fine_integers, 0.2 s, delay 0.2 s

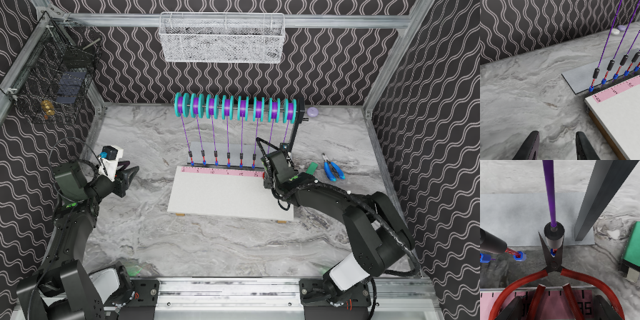R 356 -163 84, 66 -6 -74, -10 -99 -1, 59. L 322 298 182, 81 -45 -37, -49 -87 0, 32. Camera -138 -21 921, 55 -1 -83, 0 -100 1
35575,-16315,8376,29020,-1501,11098,5898,32227,29774,18219,23097,-6095,15708,3184

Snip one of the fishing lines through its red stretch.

35581,-16319,8183,29036,-1440,11085,484,32223,29767,18213,23084,-6117,15709,3158
